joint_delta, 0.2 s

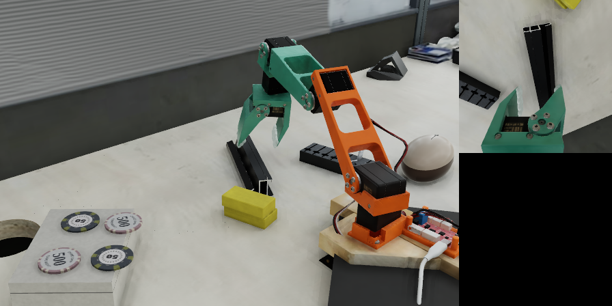R joints 56 41 -60 89 79, 151 -195 56, 12 -21 -97, 96 26 7, 37. Camera 20 499 352, 22 -88 -42, -97 -24 -1

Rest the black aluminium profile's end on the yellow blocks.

R478495526466563499
